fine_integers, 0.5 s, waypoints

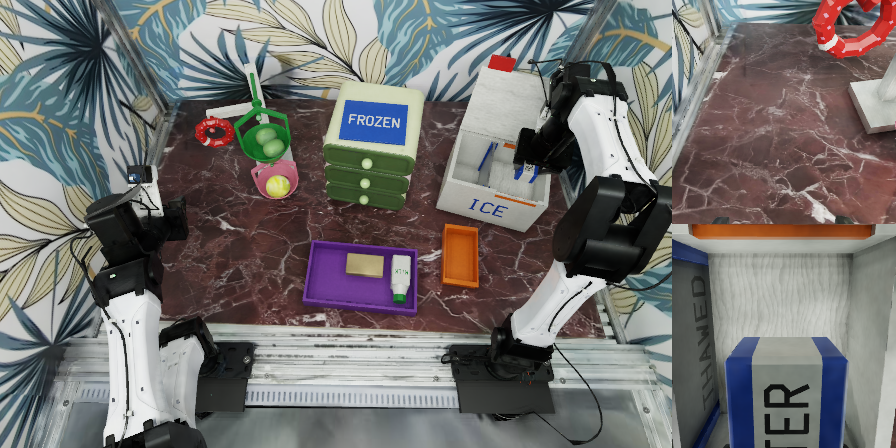R 383 -388 170, 18 -6 -98, -31 -95 1, 40. L 266 363 210, 87 8 -48, 8 -100 -2, 44. Camera -127 11 844, 48 3 -88, 1 -100 -2
38311,-38812,17041,30542,-4896,2875,3989,26590,36340,21004,-26560,-973,-15670,4438

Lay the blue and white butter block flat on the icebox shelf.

39434,-39003,13027,30384,-4979,3798,3574,26591,36337,21006,-26558,-966,-15677,4532
